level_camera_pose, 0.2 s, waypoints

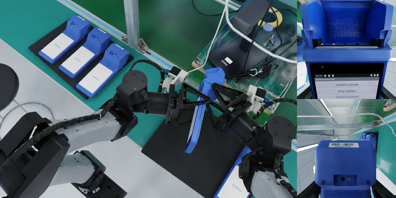R 168 580 324, -61 1 80, -1 100 -3, 78. L 137 578 287, 100 1 -10, 1 -100 3, 80. Camera 811, 0 88 48, 100 0 0
R542645331439501580499600497078 L534645322600501490501400503080

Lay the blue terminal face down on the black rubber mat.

R542645331439501579499600498065 L534645322600501490501400502093
